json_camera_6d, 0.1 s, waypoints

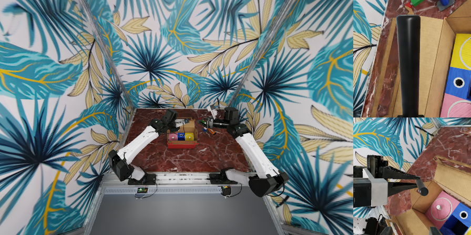R 154 27 657, -88 -8 46, 47 -6 88, 33. L 13 45 738, 44 -1 90, 21 97 -9, 12. Camera 890, 2 -63 -78
{"right": {"position": [0.154, 0.027, 0.657], "rotation": [0.046, -0.995, -0.092, 0.466, -0.060, 0.883], "gripper": 0.033}, "left": {"position": [0.013, 0.045, 0.738], "rotation": [0.873, -0.230, -0.430, 0.211, 0.973, -0.093], "gripper": 0.012}}

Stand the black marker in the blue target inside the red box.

{"right": {"position": [0.152, 0.023, 0.665], "rotation": [0.052, -0.994, -0.093, 0.476, -0.057, 0.878], "gripper": 0.033}, "left": {"position": [0.017, 0.034, 0.730], "rotation": [0.849, -0.249, -0.466, 0.240, 0.968, -0.081], "gripper": 0.000}}
